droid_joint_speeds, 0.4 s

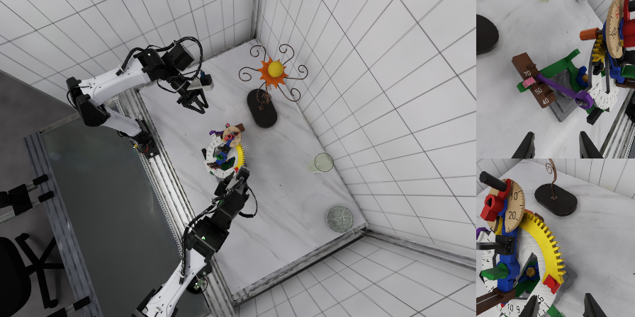R joints 28 74 75 -38 -12 0, 321 -96 277, 57 55 -61, 61 -78 -13, 40. L joints 7 83 77 -62 50 25, 323 211 242, 32 -73 -60, -59 -65 48, 39. Camera 297 -149 976, 8 16 -98, 89 -45 0

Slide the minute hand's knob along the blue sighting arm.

[-0.59, 0.04, -0.14, -0.25, -0.83, -0.59, 0.59, 0.00, 0.00, 0.00, 0.00, 0.00, 0.00, 0.61]
